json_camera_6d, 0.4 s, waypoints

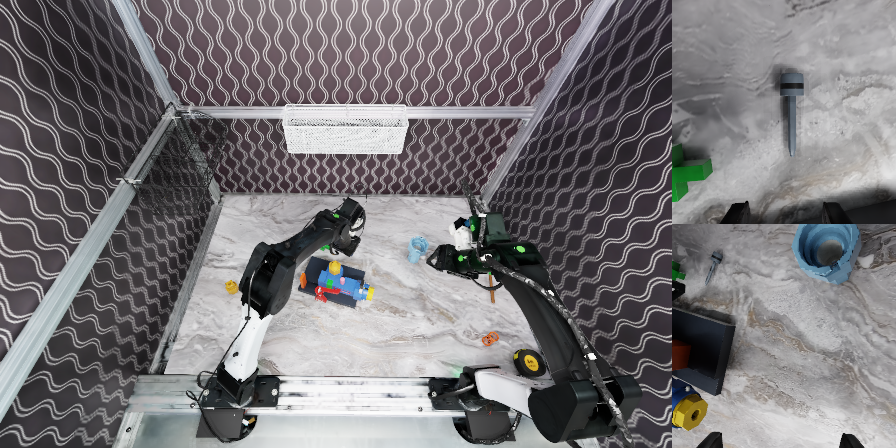R 282 109 764, -32 19 93, 92 29 25, 55. L 35 79 969, 17 32 93, 85 43 -30, 36. Camera 890, 0 -62 -79
{"right": {"position": [0.282, 0.109, 0.764], "rotation": [0.217, -0.938, 0.270, 0.924, 0.287, 0.254], "gripper": 0.055}, "left": {"position": [0.035, 0.079, 0.969], "rotation": [0.498, -0.843, 0.202, 0.851, 0.431, -0.299], "gripper": 0.036}}

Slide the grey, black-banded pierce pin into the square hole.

{"right": {"position": [0.282, 0.109, 0.764], "rotation": [0.217, -0.938, 0.270, 0.924, 0.287, 0.254], "gripper": 0.056}, "left": {"position": [0.041, 0.084, 0.983], "rotation": [0.508, -0.835, 0.213, 0.840, 0.424, -0.339], "gripper": 0.036}}
